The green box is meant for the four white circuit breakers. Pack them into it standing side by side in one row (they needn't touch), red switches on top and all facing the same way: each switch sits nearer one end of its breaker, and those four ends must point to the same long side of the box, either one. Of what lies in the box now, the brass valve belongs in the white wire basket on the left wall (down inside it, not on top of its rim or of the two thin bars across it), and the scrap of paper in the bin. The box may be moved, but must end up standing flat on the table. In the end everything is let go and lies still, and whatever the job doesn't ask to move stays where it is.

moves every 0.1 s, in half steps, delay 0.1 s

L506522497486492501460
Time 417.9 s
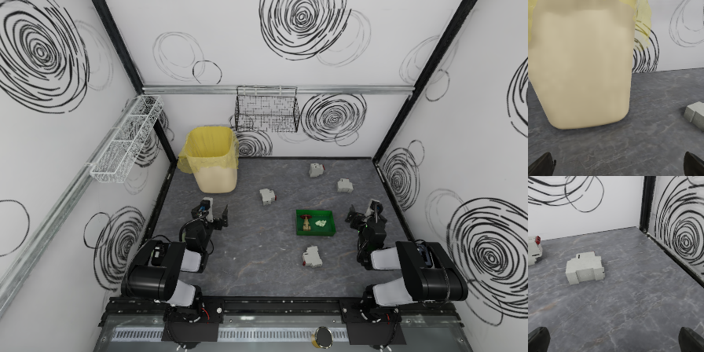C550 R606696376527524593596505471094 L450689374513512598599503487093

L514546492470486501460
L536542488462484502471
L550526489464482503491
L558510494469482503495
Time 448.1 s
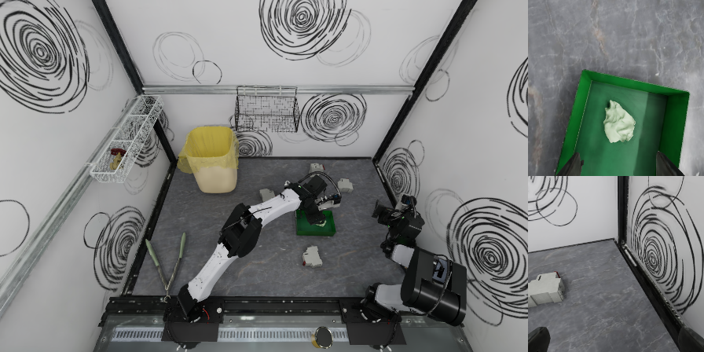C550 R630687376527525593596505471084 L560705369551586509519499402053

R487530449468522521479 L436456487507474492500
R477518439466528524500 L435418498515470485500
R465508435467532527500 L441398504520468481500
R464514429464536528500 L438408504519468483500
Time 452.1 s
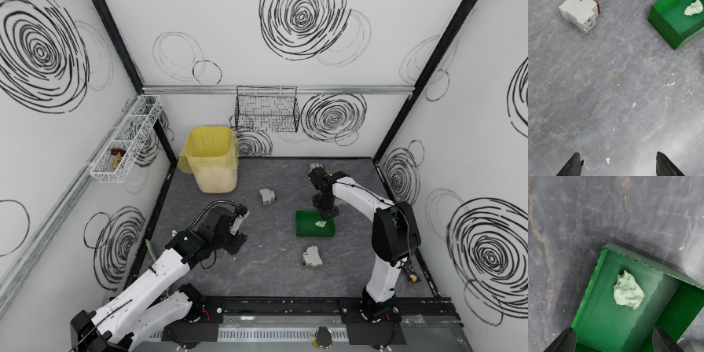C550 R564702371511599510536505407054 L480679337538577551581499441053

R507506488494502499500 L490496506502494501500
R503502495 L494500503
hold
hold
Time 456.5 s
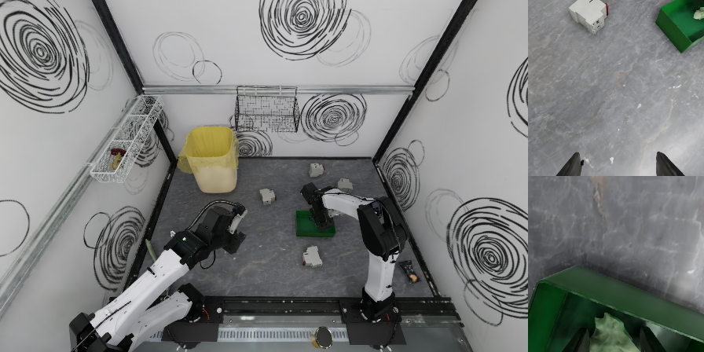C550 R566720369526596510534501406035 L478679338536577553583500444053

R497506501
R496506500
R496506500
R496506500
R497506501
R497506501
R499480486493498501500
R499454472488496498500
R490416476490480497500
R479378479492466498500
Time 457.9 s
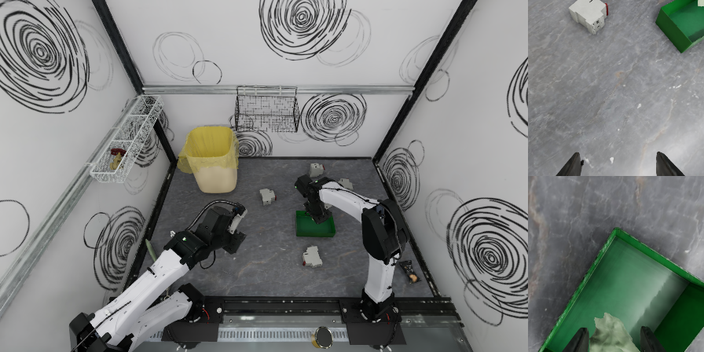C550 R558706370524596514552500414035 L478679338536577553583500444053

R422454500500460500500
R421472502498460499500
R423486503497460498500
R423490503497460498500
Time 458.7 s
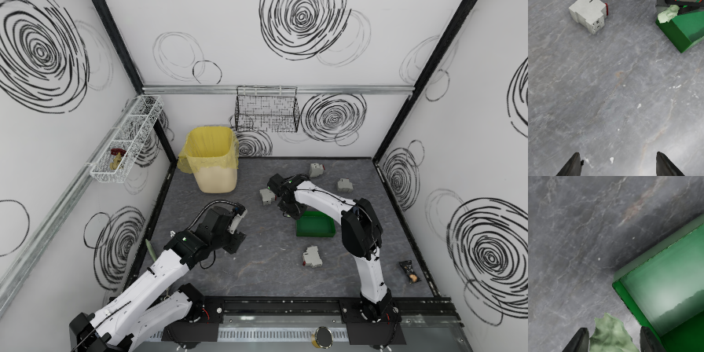C550 R531705374517596524581500442035 L478679338536577553583500444053

R421502515504462505500
R421508518505462507500
R439498514507472508500
R457504508504476509500
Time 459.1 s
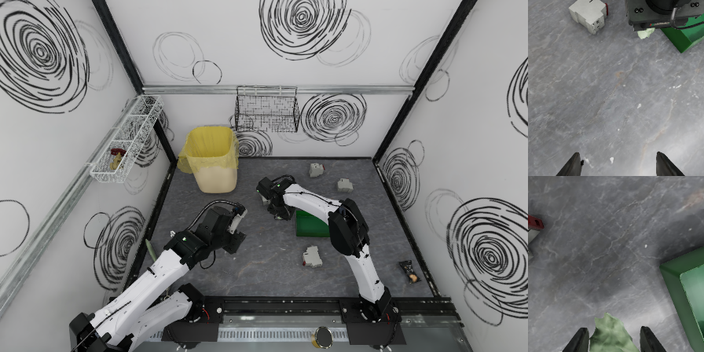C550 R521710376514596526590499457035 L478679338536577553583500444053

R468506505504478509500
R471514502502480508500
R477512496500484504500
R481510494497490505500
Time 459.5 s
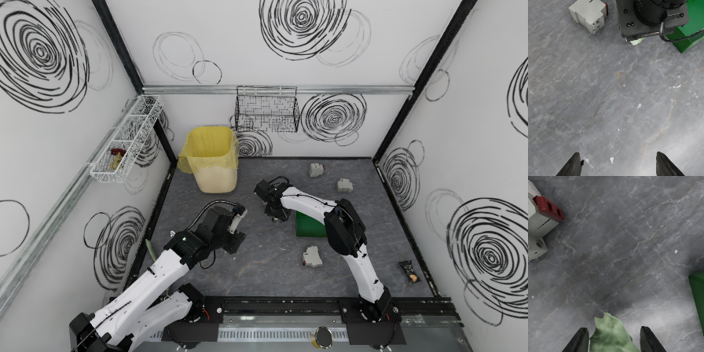C550 R517714377511595529594500465035 L478679338536577553583500444053

R484506491497494505500
R490506490497496505500
R491506488497496505500
R491506488497496505500
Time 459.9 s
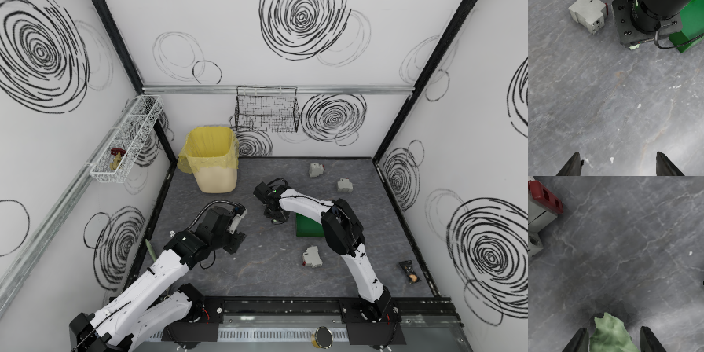C550 R517718377511595529594499467035 L478679338536577553583500444053

R490506490497496505500
R490504490497498505500
R489500491497498505500
R489496491497498505500
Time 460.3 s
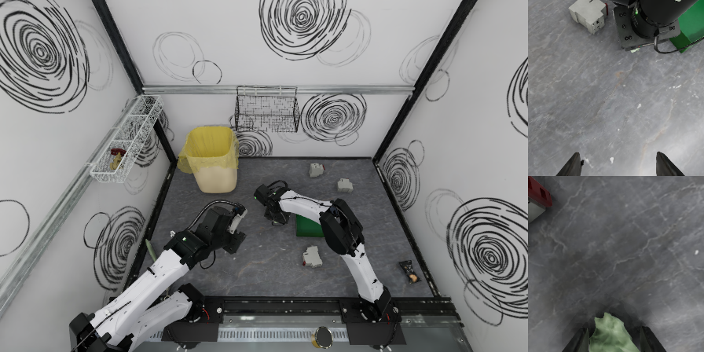C550 R517720377511595529594499467035 L478679338536577553583500444053

R490496490497498505500
R490496490497498505500
R490496490497498505500
R490496490497498505500
R491496491495498504500
R491496491495498504500
R491496491
R491496491495498504516
R491496491496498503516
R493496492498498503510
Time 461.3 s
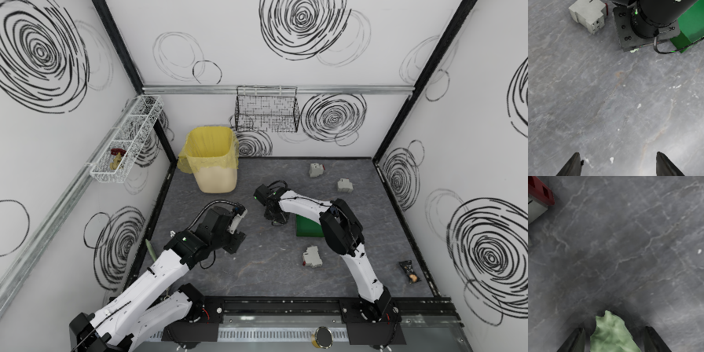C550 R517720377510595528595500468045 L478679338536577553583500444053

R497496496
R501496498
R501496498
R501496498
R501496498
R509472489496498495500
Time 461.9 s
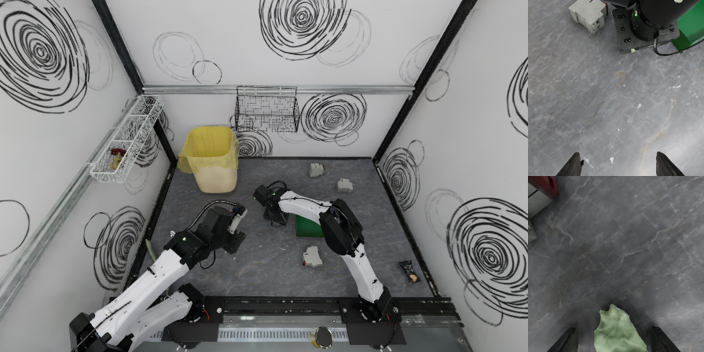C550 R516720376509596528595501468050 L478679338536577553583500444053

R515446481493496492500
R523422497497492496500
R528398520506490501500
R525394537513490505500
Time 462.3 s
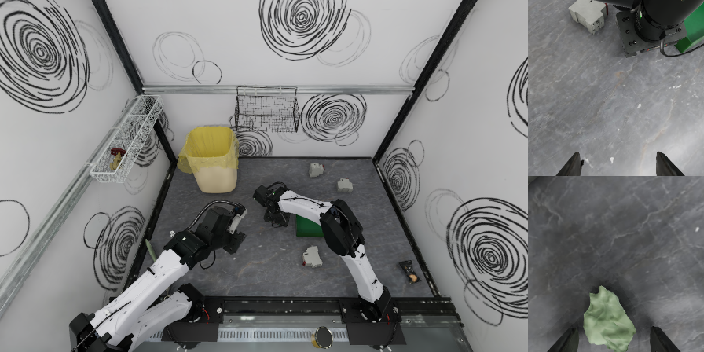C550 R517718372510597523596496471050 L478679338536577553583500444053

R540400552515492506540 L518490521512510502512
R560418561514494503540 L537482541522520505512
R577434563512494502524 L555484561528530511507
R588444560512494500500 L568486570532534513500
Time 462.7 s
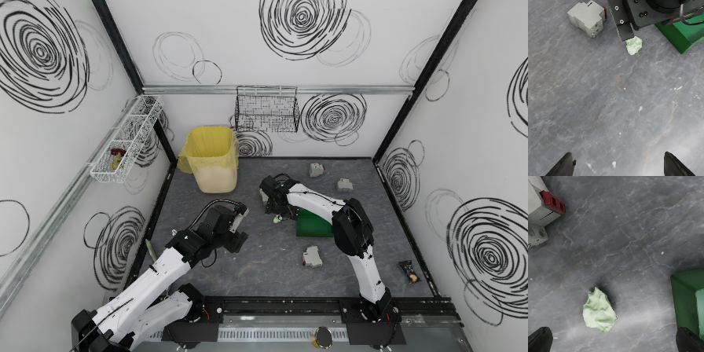C550 R522708377506597525597500475091 L480679341536576554581503441064

R588450556512492500500 L573500570530538517500
R582452559513490501500 L568510567525538521500
R579454560513488501500 L562512565521538523500
R578454562514488499500 L562518562515538527500
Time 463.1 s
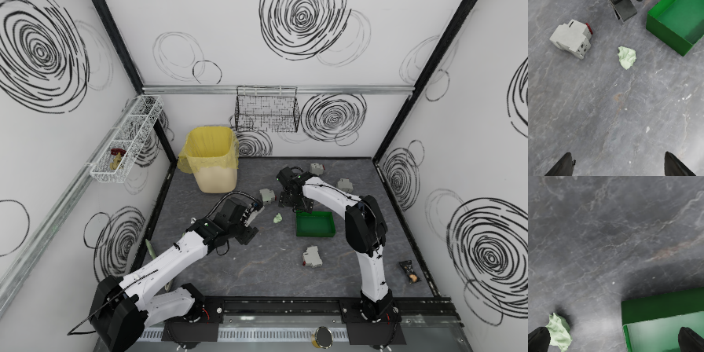C550 R536705383506597524597499478093 L489683350537578551568515428065

R581456561514490499500 L558524553506540531500
R581458561514490499500 L553530545499538534500
R583458560516490500500 L545532539494538536500
R585458561516490500500 L537538528485536540500
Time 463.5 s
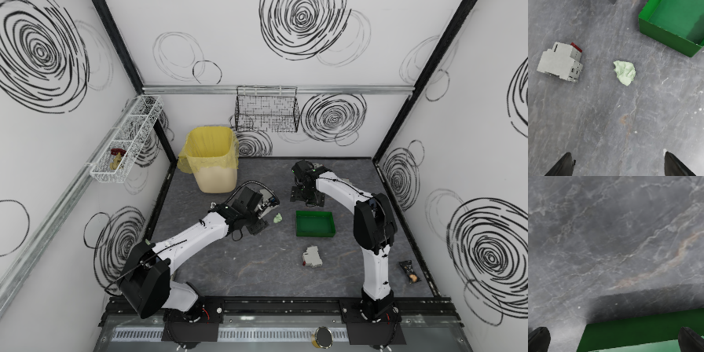C550 R549704389506597525598499481093 L499688359534582545552524418065

R585458561516490500500 L529544518479536541500
R582460562516490500500 L524544514474534543500
R582460562514488499500 L516548504469534543500
R582460562517488498500 L512546500465534542500
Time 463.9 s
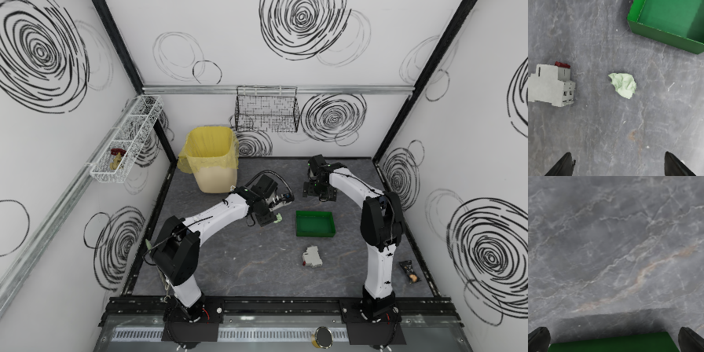C550 R562703395504597525599500484093 L506692367526590534534525409065

R584460567517490498500 L509548496462532543500
R582462571517490498500 L508548493460532544500
R583464574517490498500 L513548498461530538500
R585478570514490496500 L513548501464528535500
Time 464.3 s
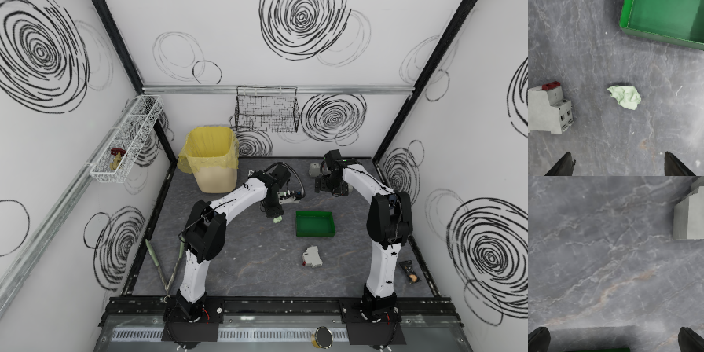C550 R574701401502596528599502488093 L512696374514597519517517403065

R587494567510490494500 L507546495466524532500
R588502565507490495500 L504544489468522528500
R563498551509492496500 L491534475471516523500
R556496547509494496500 L481526464476512519500
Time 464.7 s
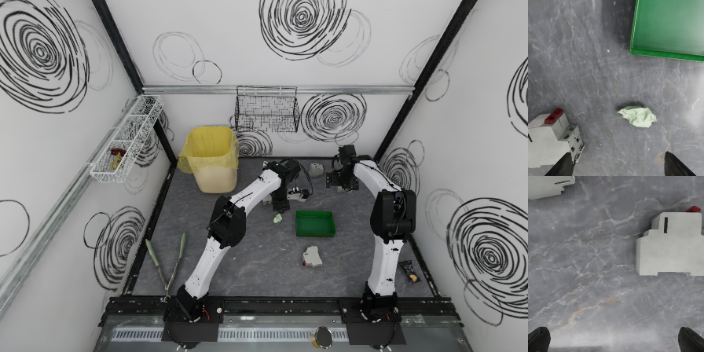C550 R587701408501595530600502491093 L518701381507599510506509401065

R552494543510496494500 L476518457480508516500
R553496548510498494500 L479512463483506514500
R545496543509498496500 L484512471487504511500
R548496541509502496500 L489512475488504509500
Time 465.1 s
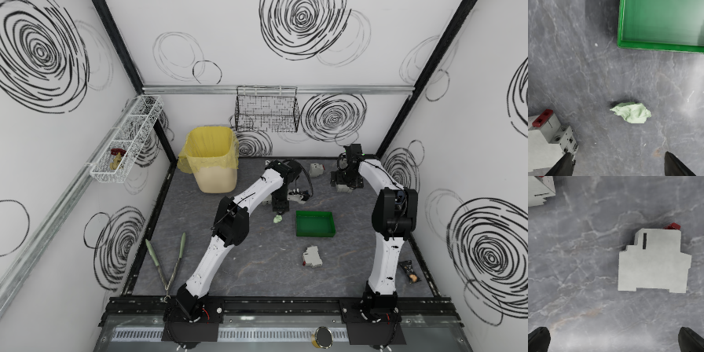C550 R592702411500595530600502494093 L517702379503600505503505400065

R543494538509502496500 L489516478489504508500
R540494536508502493500 L494514483493502505500
R538496535508502493500 L496508491
R537496532507502495500 L498506495
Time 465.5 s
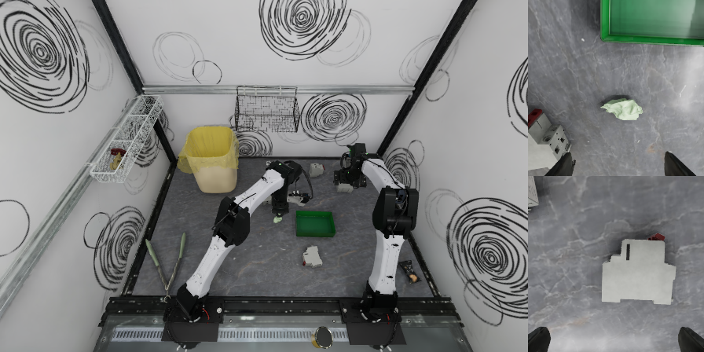C550 R596703413500595531600502494093 L516703377500600501502501400065

R538496530507502495500
R539496533507504495500
R536494529507504495500
R530494528507502495500
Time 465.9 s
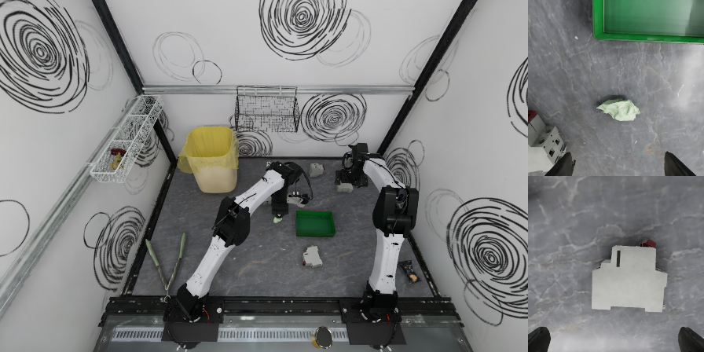C550 R598704415500595531600502494093 L516704376500600500502500400065

R526492524507502495500 L501496503
R524490523507502495500 L503496504
R524490523507504495500 L501494503
R524490523507504495500 L501494503
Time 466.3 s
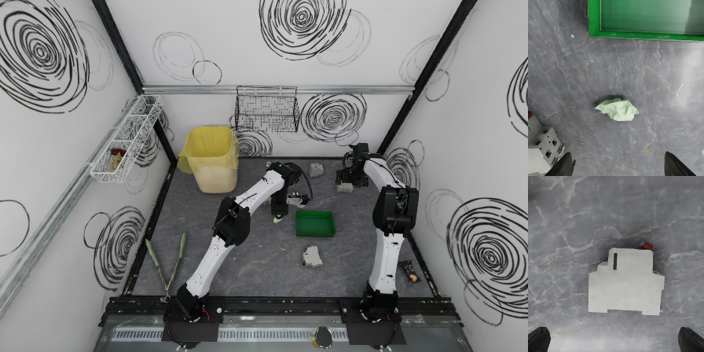C550 R599704415499595531600502495093 L515704376499600499502499400065

R522492519507504495500 L501494503
R516496513505502496500 L502494501
R510498508 L502494501
R506498506 L502494501
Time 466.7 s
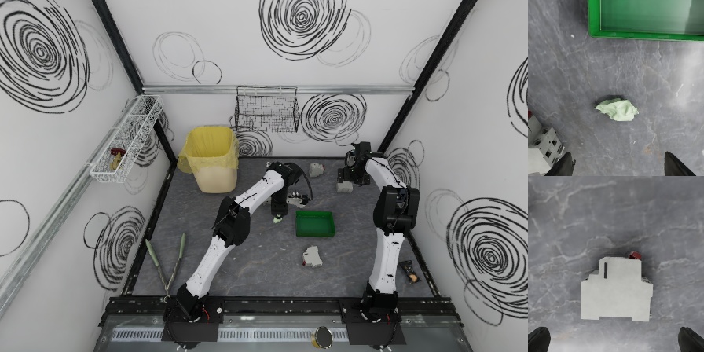C550 R601703417500594534600502494093 L515704376499600499502499400065

R503498504 L502494501
L502494501
L502494501
L502494501
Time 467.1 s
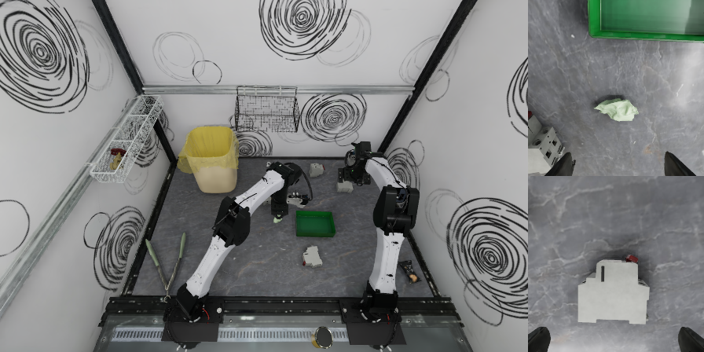C550 R602703418502594534600501493093 L515704376499600499502500400065

L499494502
L500494500
L510520510505500496500
L517542519508500493500
L519544520508500493500
L513546514505500496500
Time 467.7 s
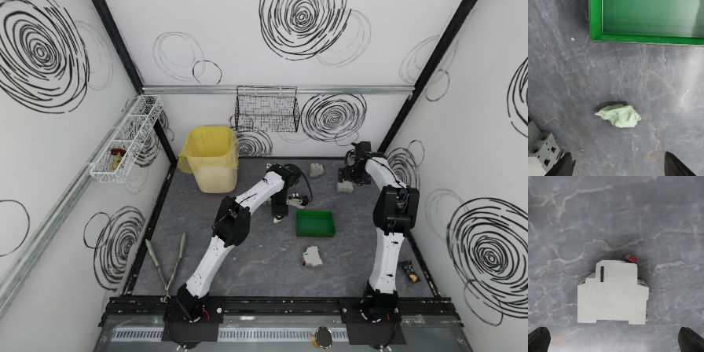C550 R602703418502594534600500493093 L516708376500600500502500400065

L510540508504500497500
L503542499499500502500
L499538497
L500526500
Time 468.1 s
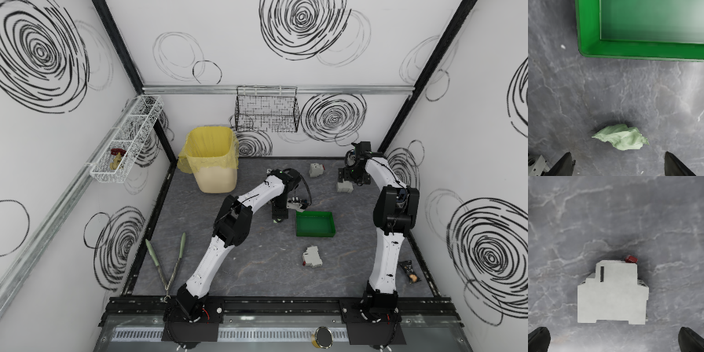C550 R602703418502594534600500493093 L517714377500600501501501400065

L498528499
L499524502
L501522503500500500500
L503520504
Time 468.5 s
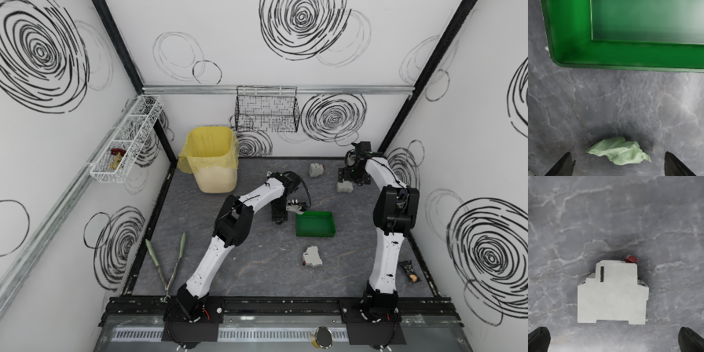C550 R602703418502594534600500493093 L516718376500600501501501400065

L501524503
L498524499
L496524495
L496522495
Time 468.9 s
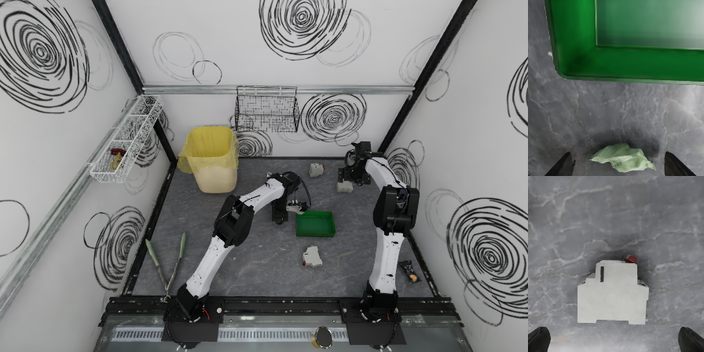C550 R602703418502594534600500493093 L517719377501600501501501400065

L497518498
L498512499
L498510499
L498510499
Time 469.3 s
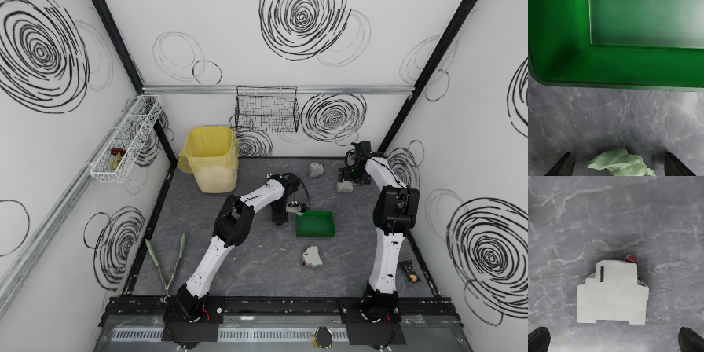C550 R602703418502594534600500493093 L517720376501600501501501400065

L498510499
L498510499
L497510498
L497510498
L497508498496500503495
L498506499496500503495
L500504500497500501494
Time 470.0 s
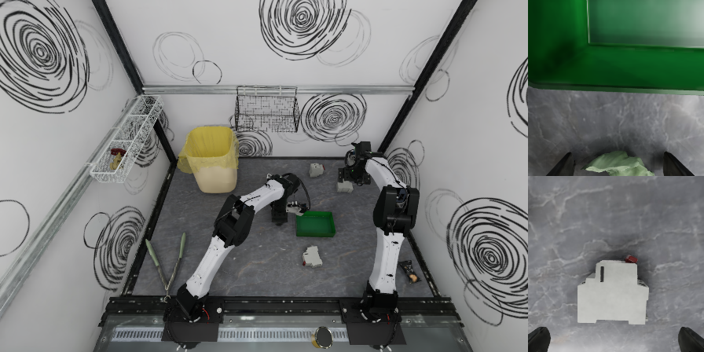C550 R602703418502594534600500493093 L516720376500600501501501400062

L501506503499500502494
L500508500499500502494
L500508500499500502494
L498506499499500502494
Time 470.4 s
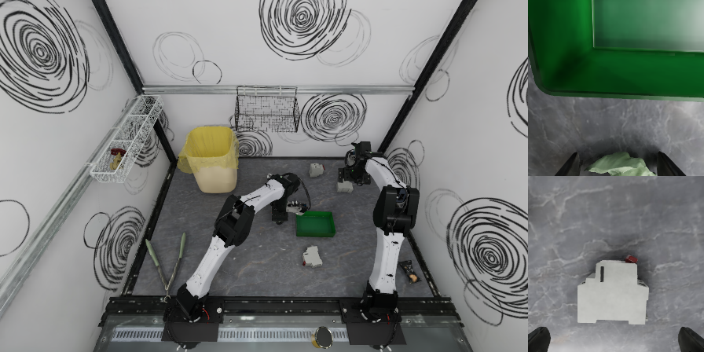C550 R602703418502594534600500493093 L517720377501600501501501400053

L498504499499500502494
L497504501499500502494
L497504501499500502494
L497504501499500502495
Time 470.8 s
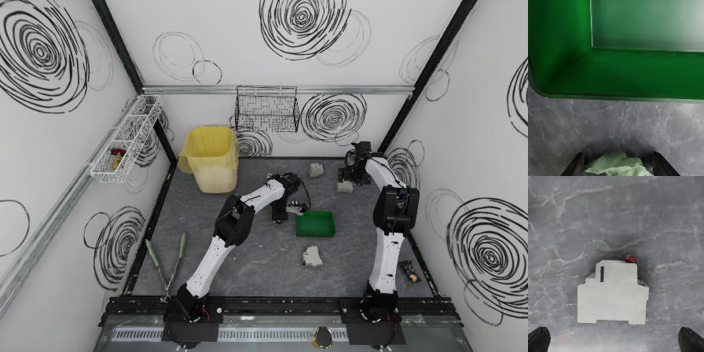C550 R602703418502594534600500493093 L517721376501600501501501400047

L497504501500500500495
L497504501500500500507
L497504501
L497504498
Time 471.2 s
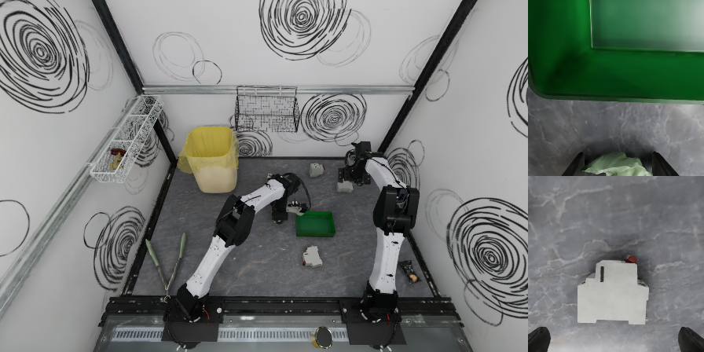C550 R602703418502594534600500493093 L517721376500600500501500400047

L497504498
L497504496
L497504496
L497504496
L497504498
L491478491495496504500
L488452484494494506500
L496410495505484496500
L504374509515472485500
L496342519524462477500
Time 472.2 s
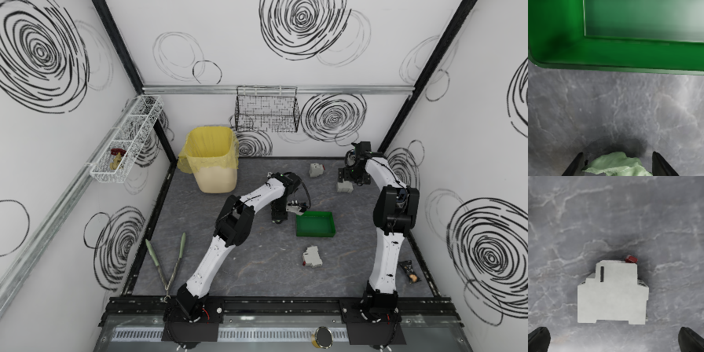C550 R602703418502594534600500493093 L516718375498600498504498400047

L500350521524470477500
L492332523529466473500
L474336527527462472500
L460332530528456470500
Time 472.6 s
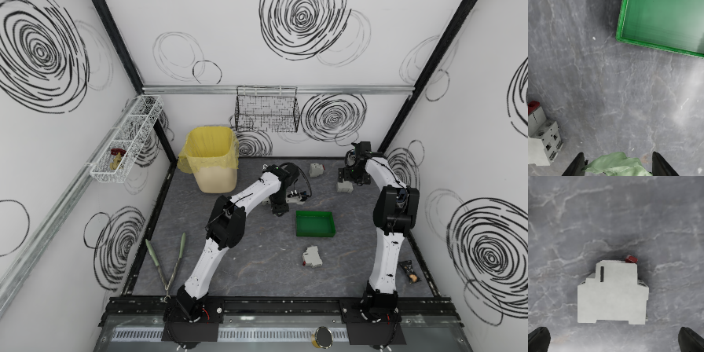C550 R602703418502594534600500493093 L515702377506600507518506402047

L469366524523466476500
L463364525525466475500
L458362529525464475500
L445348541530458471500
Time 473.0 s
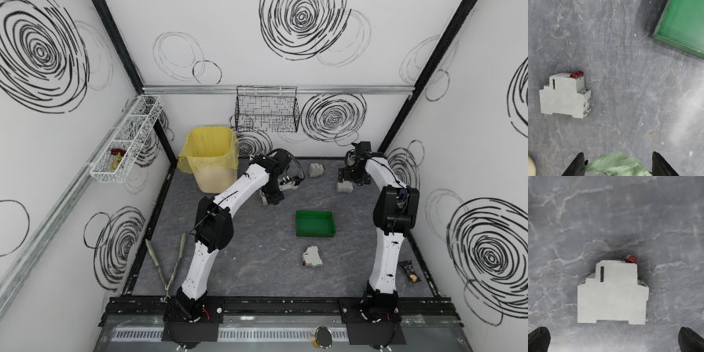C550 R602703418502594534600500493093 L510687381513598518535512407047

L455364536528466474500
L451350539533466470500
L446348543535464469500
L434338553537458466500
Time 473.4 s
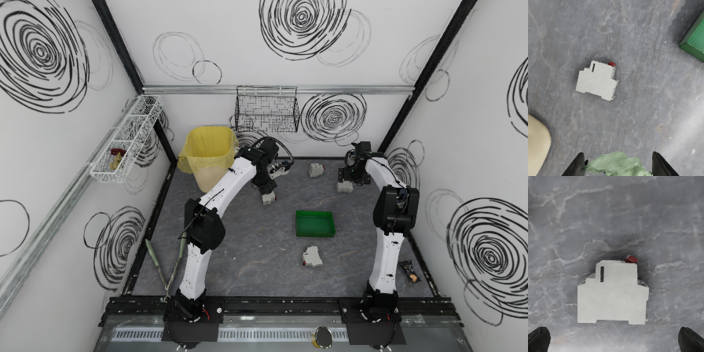C550 R602703418502594534600501493093 L502675387516595528552516416047

L449360542533468473500
L442358543534466471500
L437360543535466469500
L426354550538462469500
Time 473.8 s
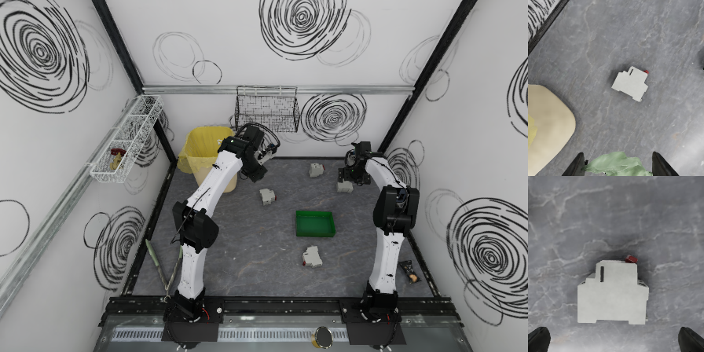C550 R602703418502594534600501493093 L492662395519590540567518428047

L443368537535472474500
L442364539538472473500
L449374538538474473500
L445370545541472472500
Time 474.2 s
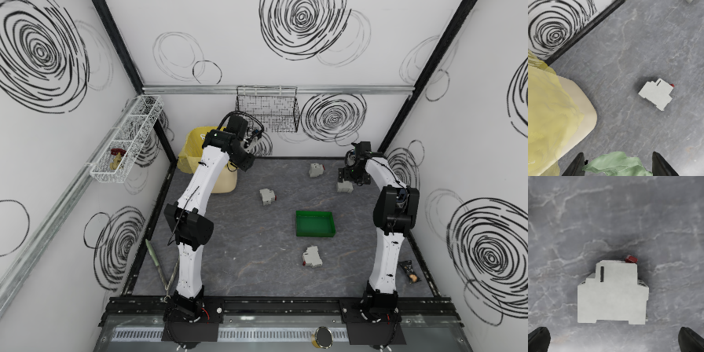C550 R602703418502594534600501493093 L482653402518584551579518442047

L438376550542470471500
L435378555543470471500
L438388557542472473500
L440384558544474474500
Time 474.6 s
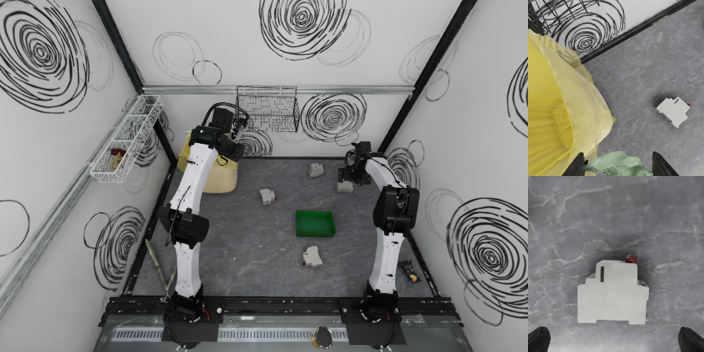C550 R602703418502594534600501493093 L471645408516578561588516456047

L442390564547474473500
L439404569544474474500
L438420571543474476500
L437426572543472476500
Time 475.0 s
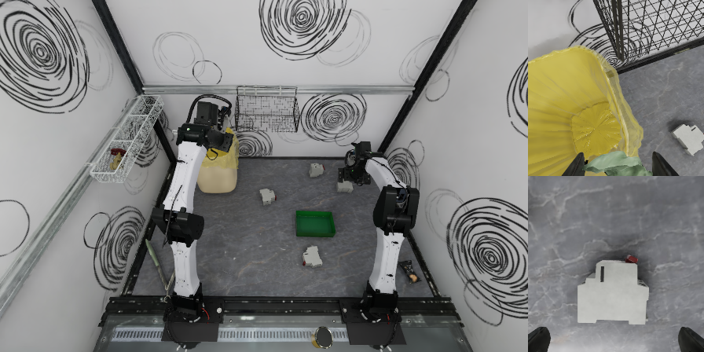C550 R602703418502594534600501493093 L460638416513569572595512471047

L436438574545472477500
L434436573548472476500
L434446564549472477500
L441436552551472478500
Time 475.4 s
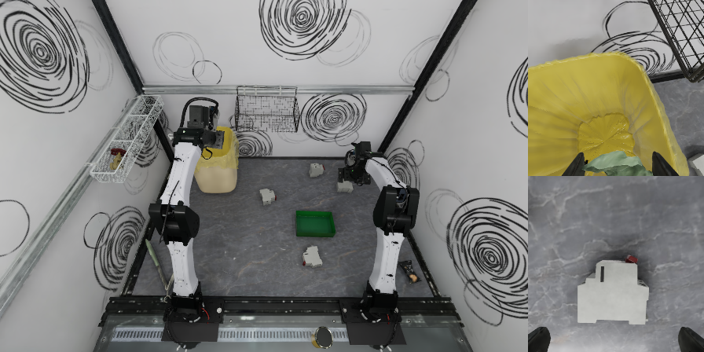C550 R602703418502594534600501493093 L450645426508564576599506485047

L461414533550480484500
L474394522550484489500
L480388512546488491500
L479396504540488495500
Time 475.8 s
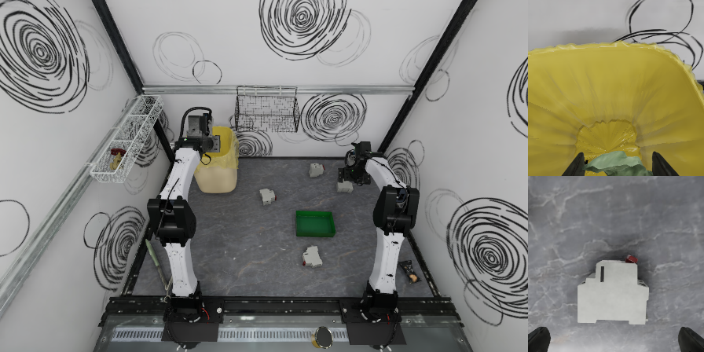C550 R602703418502594534600501493093 L445654431505562579600499494047

L477406503537488495500
L479408504533490498500
L480408503533490498500
L481402505534490496500
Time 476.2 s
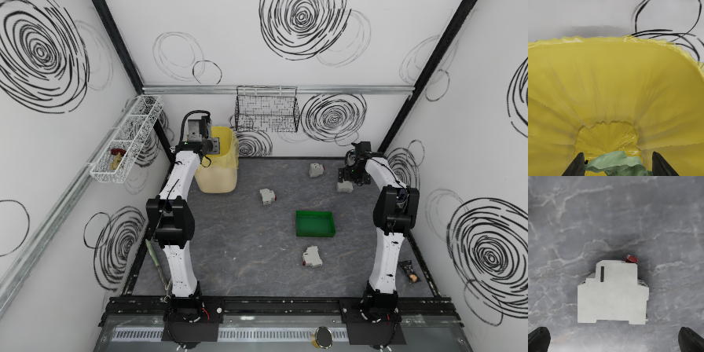C550 R602703418502594534600501493093 L443657431504560580600498497047

L481406505534490496500
L481408505534490496500
L479406504536488497500
L481400505536490497500
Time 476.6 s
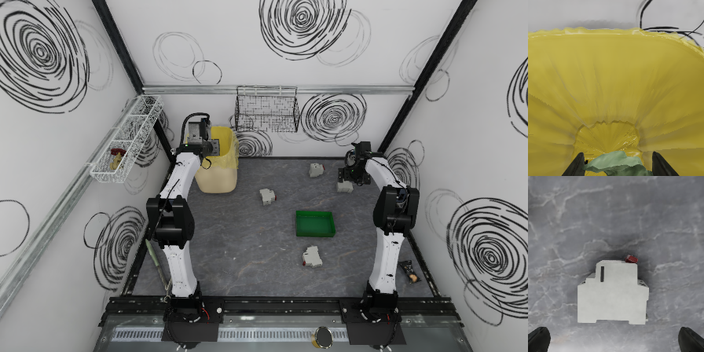C550 R602703418502594534600501493093 L443660431503560580600497499047

L484390505535492499500
L485386503535492499500
L486388501532494500500
L486390501532494500500
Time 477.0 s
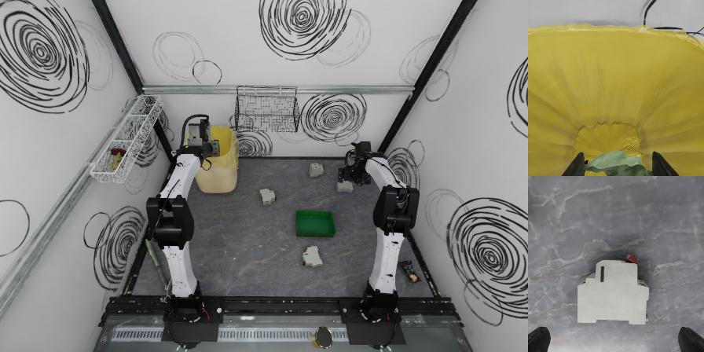C550 R602703418502594534600501493093 L442661431502559580600496501047

L486390501532494500500
L487396502530494500500
L494418503525496500500
L499452506516498500500
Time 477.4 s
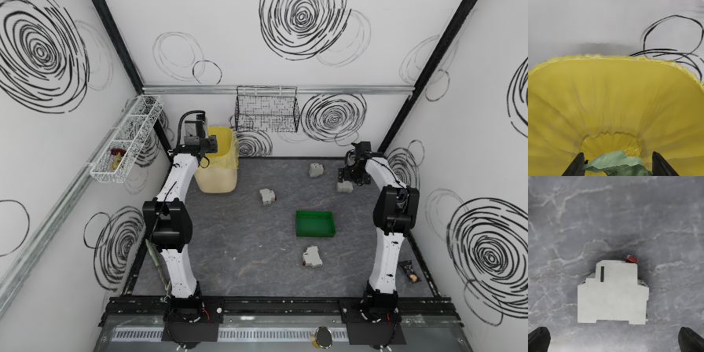C550 R602703418502594534600501493093 L440651431500552586600496503047

L501484507507500499500
L502502505
L503506504
L501506503
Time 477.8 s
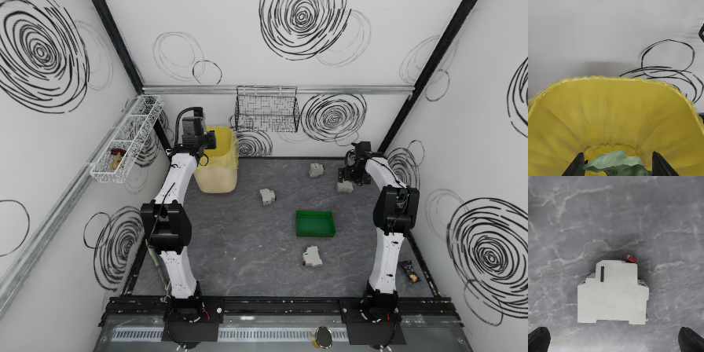C550 R602703418502594534600501493093 L440646432499547588600496503047

L501508503
L501510503
L501512503
L501512503
L501514503
L501514503
L502514501
L502514501
L502512501
L502512501
